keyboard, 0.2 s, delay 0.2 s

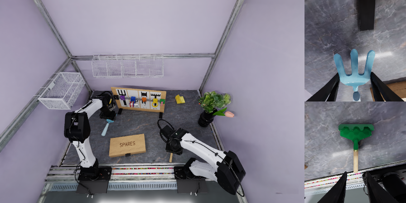R 131 819 240, 0 100 -1, 97 0 -26, 40. L -348 829 495, 0 100 3, 98 0 -22, 65. Camera 886, -1 77 63, 100 1 0

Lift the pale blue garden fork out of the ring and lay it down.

L> f11 x7
